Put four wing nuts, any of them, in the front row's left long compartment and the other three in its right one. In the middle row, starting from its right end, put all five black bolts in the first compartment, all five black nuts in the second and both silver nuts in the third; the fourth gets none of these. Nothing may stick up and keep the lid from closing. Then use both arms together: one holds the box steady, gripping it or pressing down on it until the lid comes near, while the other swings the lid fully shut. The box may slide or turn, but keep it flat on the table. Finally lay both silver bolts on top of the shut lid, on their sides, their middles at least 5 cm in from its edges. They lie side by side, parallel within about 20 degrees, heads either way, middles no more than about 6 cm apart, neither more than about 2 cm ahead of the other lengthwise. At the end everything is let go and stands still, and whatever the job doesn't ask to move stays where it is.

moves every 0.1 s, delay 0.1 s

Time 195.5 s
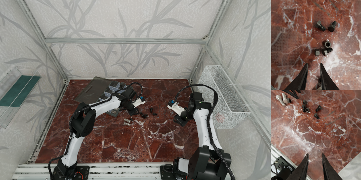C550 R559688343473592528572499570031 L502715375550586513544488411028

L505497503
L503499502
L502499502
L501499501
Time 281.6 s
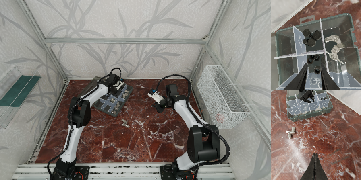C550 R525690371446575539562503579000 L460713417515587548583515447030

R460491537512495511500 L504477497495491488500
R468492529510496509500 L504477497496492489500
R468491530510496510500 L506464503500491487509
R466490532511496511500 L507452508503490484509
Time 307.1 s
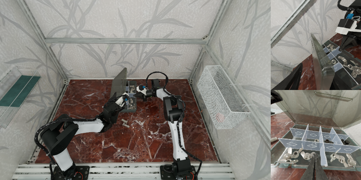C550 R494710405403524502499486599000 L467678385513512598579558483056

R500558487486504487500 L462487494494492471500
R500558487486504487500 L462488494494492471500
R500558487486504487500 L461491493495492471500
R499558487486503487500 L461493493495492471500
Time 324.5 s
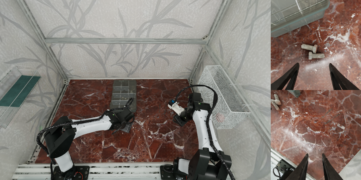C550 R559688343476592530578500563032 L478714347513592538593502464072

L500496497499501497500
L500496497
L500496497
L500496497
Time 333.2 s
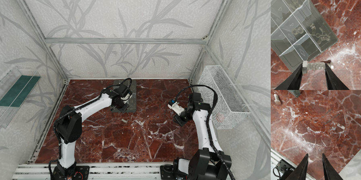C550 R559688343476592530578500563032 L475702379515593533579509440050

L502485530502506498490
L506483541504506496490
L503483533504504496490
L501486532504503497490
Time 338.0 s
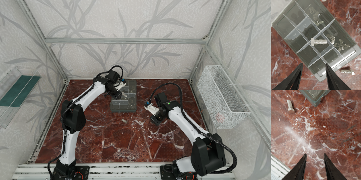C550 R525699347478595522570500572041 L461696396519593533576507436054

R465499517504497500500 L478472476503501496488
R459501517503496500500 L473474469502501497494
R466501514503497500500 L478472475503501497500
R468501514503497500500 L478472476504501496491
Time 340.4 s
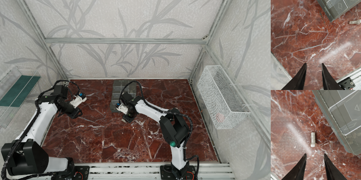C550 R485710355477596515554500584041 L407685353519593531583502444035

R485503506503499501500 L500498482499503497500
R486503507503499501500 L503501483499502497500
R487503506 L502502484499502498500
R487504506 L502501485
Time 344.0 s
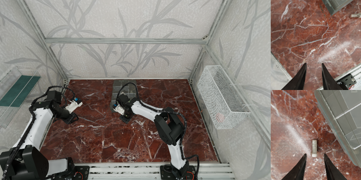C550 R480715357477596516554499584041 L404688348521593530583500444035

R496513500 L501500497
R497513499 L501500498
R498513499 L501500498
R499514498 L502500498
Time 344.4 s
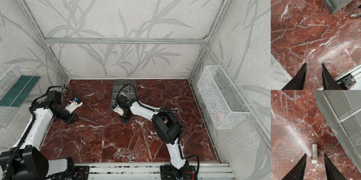C550 R478717358476596517555499584041 L404688347521593530583500443035

R500513497 L502500498
R501513496 L501500498
R502514496 L501500498
R502516496 L501500498
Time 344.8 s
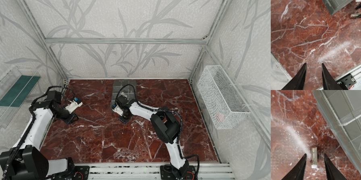C550 R477719359476595518555499584041 L404688347521593530583500443035

R503517495 L501500498
R504514494 L502500498
R504511494 L501500498
R503508494
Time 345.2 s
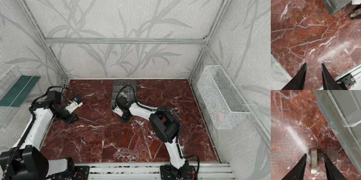C550 R477721359476595518555499584041 L405688347521593530582500443035

R504508494
R504508494
R504508494
R504508494
R504508494
R504508494
R504508494
R504507495
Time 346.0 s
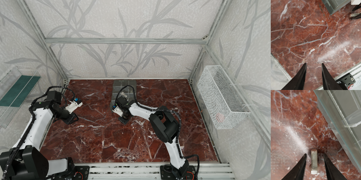C550 R477722358476596517555499584041 L405688347521593530582499443035

R503505496
R501502499
R501502499500500500460
R501502499500500500460
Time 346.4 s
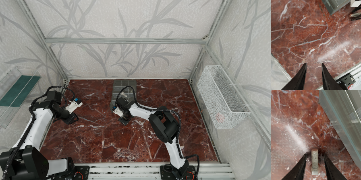C550 R477723357476596516555499584019 L405688347521593530582499443035

R502502499500500500482
R503502499499500499486
R503502499499500499486
R503502499499500499486
R503502499
R503502499
R503502499
R503502499
R503502499
R503502498
R502502498
R502502498
R502502498
R502502498
R502502498
R502502499
R502502499
R502502498
R502502498
R502502498
R507490493498501499490
R511479488496501498490
R511456488498502502490
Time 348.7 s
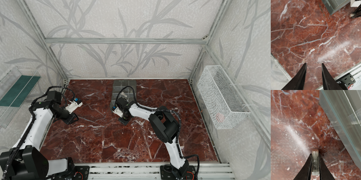C550 R478723357477596516555499584015 L405688347521593530582499443035

R509434491501502506490
R496418515508502513490
R490429520509501514490
R482430539512501517490
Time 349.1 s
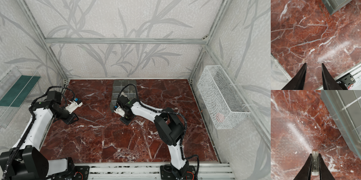C550 R481710356476596516556500583015 L405688347521593530582499443035

R482446542511501515490
R479452548511501515490
R478464551511501514490
R481476539508500511490
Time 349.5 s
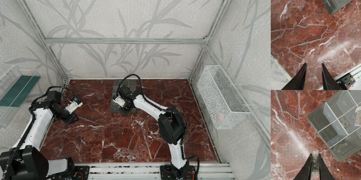C550 R477700368468592524559500581015 L405688347521593530582499443035

R481480540508500510490
R478476545510500512490
R476472554512500513490
R481473543511500512490
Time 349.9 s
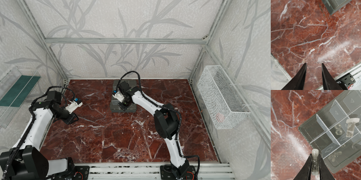C550 R474703379466590526560500580015 L405688347521593530582499443035

R481476542511500512490
R481478539510500511490
R478478542511500512490
R481481538510500511490
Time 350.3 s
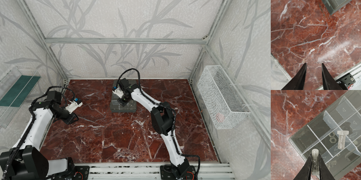C550 R471705388463588529562500578015 L405688347521593530582499443035

R483482532509500510490
R484480528509499509490
R484481525509499509490
R487482521508499508490
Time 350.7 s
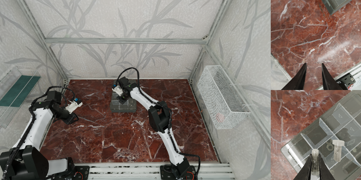C550 R469706393461587531563500578015 L405688347521593530582499443035

R489485518507499507490
R489488517507499507490
R490492517506499506490
R490494516506500506490
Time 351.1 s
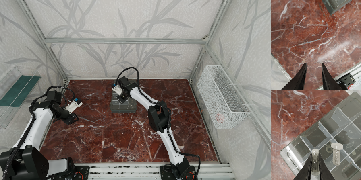C550 R469706395460586532563500578015 L405688347521593530582499443035

R491496515505500505490
R492496514505500505490
R493496512504500504490
R493496512504500504490
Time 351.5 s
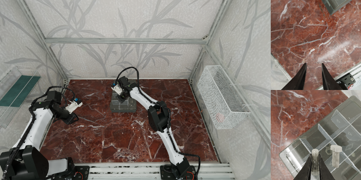C550 R468706396459585534563499578015 L405688347521593530582499443035

R493496511504500504490
R494496511504500504490
R494496511504499504490
R494496511504499504490
R494496511504500504490
R494496511504500504490
R494496511504500504490
R494496510504500504490
R494496510503500504490
R495497509503500503490
R496497508502499503490
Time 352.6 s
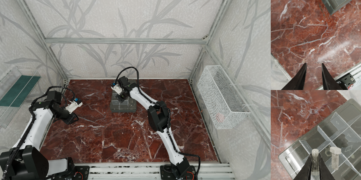C550 R467706397458584535563499578015 L405688347521593530582499443035

R496497508502499503490
R496497507502500503490
R497497507502500502490
R497497507502500502490
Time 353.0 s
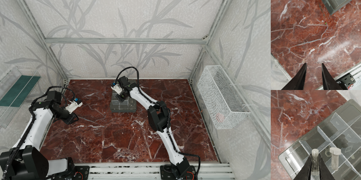C550 R467706397458584535563499578015 L405688347521593530582499443035

R497497506502500502490
R497497506502500502490
R497497506502500502490
R497497506502500502490
R497497506502500502490
R497497506502500502490
R497497506502500502490
R498497505
R498497504
R499498503
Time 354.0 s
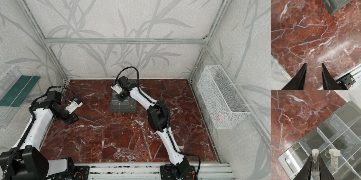C550 R466706398457583535563499578015 L405688347521593530582499443035

R499498503
R499498503
R499498502501500501514
R499498502501500501509
R500498502501500501507
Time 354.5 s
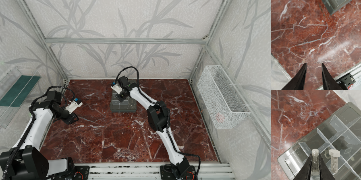C550 R466707398457583535563499578025 L405688347521593530582499443035

R500493501
R500491501
R500491501
R502482498500500500500
R504474496499500499500
R507456492500499500500
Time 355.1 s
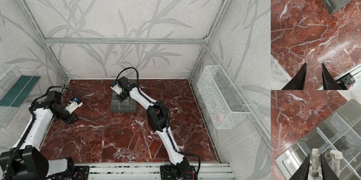C550 R466708398458584534563500578025 L405688347521593530582499443035

R510439490503499502500
R516434484504499503506
R520426478505500504506
R516429482506499505509
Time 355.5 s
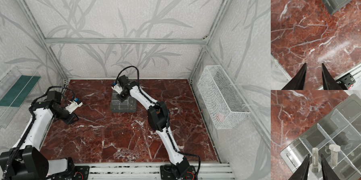C550 R470702395460586531563501578030 L405688347521593530582499443035

R514436483506499505505
R513450483505499504500
R511466483
R508469487502499502500
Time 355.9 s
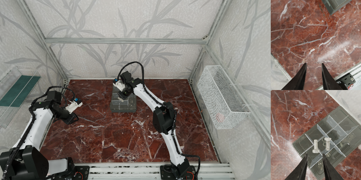C550 R474692391459585534563500578034 L405688347521593530582499443035

R504467492504499503500
R503468493504499503500
R503467494504499503500
R503467494504499503500
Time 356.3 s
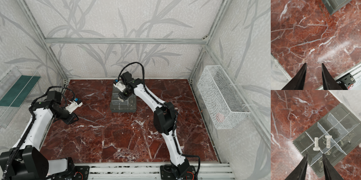C550 R474692391459585533563500578034 L405688347521593530582499443035

R503467494504499504500
R502467495505499504500
R502466495505499504500
R502466495505499504500
R502466495505499504500
R502466495505499504500
R502466495505499504500
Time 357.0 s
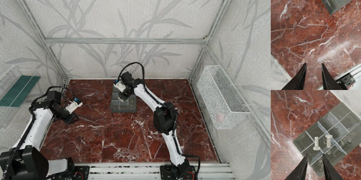C550 R474692390459585533563500578034 L405688347521593530582499443035

R502468495505499504500
R502476496503499503500
R501488497
hold
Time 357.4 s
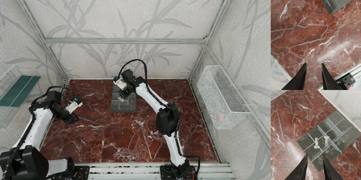C550 R474683389456582536562499578034 L405688347521593530582499443035

R501502499
hold
hold
hold
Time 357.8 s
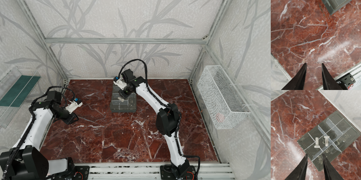C550 R475684389456582536562499578034 L405688347521593530582499443035

hold
hold
hold
hold
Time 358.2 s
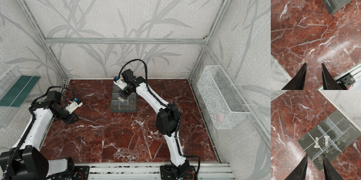C550 R475684389456582536562500578034 L405688347521593530582499443035

hold
hold
hold
hold
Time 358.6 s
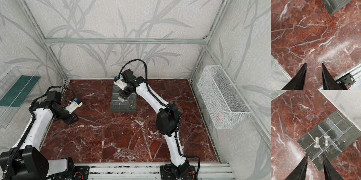C550 R475684389456582536562500578034 L405688347521593530582499443035

hold
hold
hold
hold
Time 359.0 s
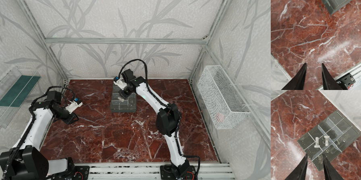C550 R475684389456582536562500578034 L405688347521593530582499443035

done
